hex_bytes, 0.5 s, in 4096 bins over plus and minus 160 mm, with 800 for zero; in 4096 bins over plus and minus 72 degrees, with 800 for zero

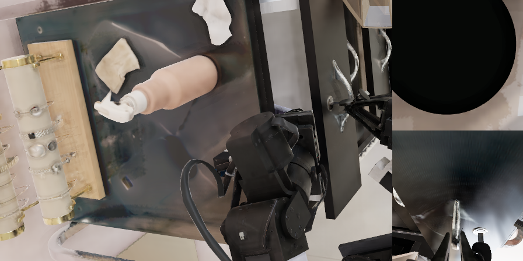R -206 790 -279, -99 16 -1, -16 -99 1, 11. L -263 717 -319, -28 96 1, -21 -8 98, 78. Camera 1543, -49 79 -38, 85 53 0

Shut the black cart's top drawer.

8008008008028007FBFFF80A7F282580381F7FF453
